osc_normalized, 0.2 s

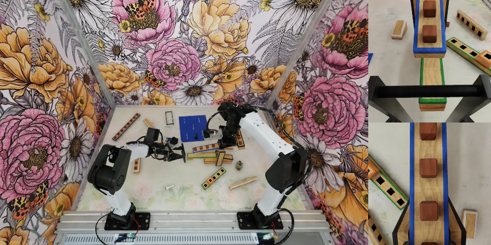R 303 -139 181, -1 18 -98, 100 0 0, 31. L 302 59 101, 0 -94 -35, -100 -1 1, 47. Camera -124 54 866, 64 -1 -77, -1 -100 1

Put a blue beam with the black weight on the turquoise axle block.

[0.002, -0.002, 0.003, 0.000, 0.000, 0.000, 1.00, -0.001, -0.042, 0.001, 0.000, -0.004, -0.003, 0.96]
